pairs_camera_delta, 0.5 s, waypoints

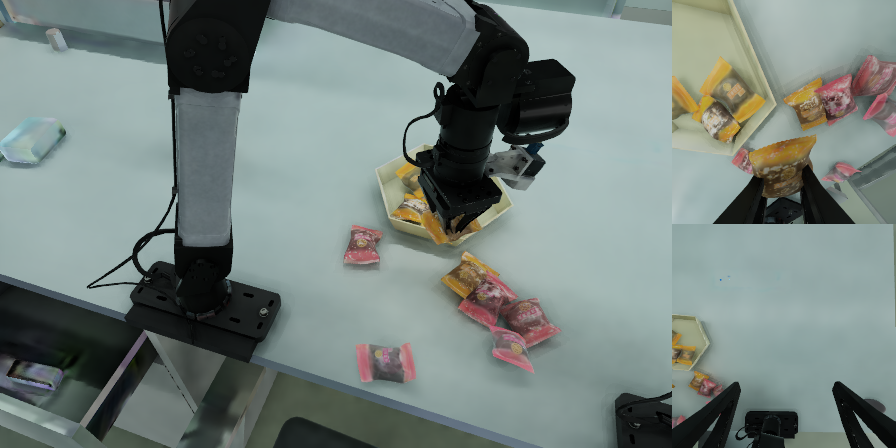R 535 -132 449, 14 29 95, 95 21 -21, 95. L 148 -1 619, 3 68 74, 30 70 -65, 30. Camera 551, -1 -68 -73

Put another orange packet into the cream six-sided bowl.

R: position x=+0 y=+0 z=+0 | L: position x=+63 y=-85 z=+71 rotation rx=+0.8 ry=+32.9 rz=+37.5 grip=-1
